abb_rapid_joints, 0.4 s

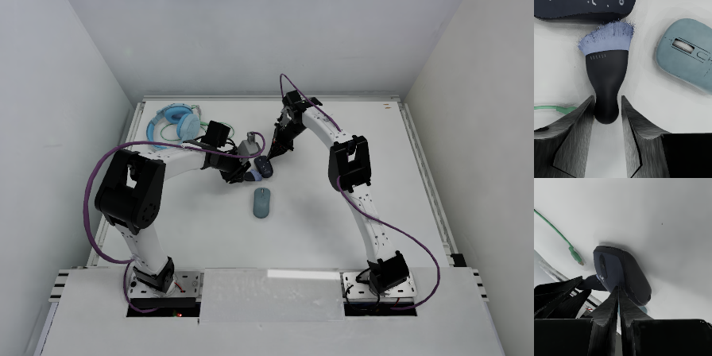R joints 21 158 143 -65 -37 35, 439 7 40, -10 61 -78, -17 -79 -59, 0. L joints -22 107 63 -18 27 38, 351 105 46, 22 -58 -79, -92 -39 4, 25. Camera -110 13 856, 49 0 -87, 0 -100 0
T_ROB_R: MoveAbsJ [20.9,157.5,143.3,-64.6,-37.4,34.5], vmax, fine, tool0;
T_ROB_R: g_MoveTo 0.0;
T_ROB_L: MoveAbsJ [-22.0,106.6,63.0,-18.2,27.1,37.8], vmax, fine, tool0;
T_ROB_L: g_MoveTo 25.2;

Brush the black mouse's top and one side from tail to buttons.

T_ROB_R: MoveAbsJ [21.4,159.6,142.9,-65.5,-33.6,34.0], vmax, fine, tool0;
T_ROB_L: MoveAbsJ [-19.6,111.2,71.6,-22.3,27.3,43.1], vmax, fine, tool0;
T_ROB_L: g_MoveTo 0.0;
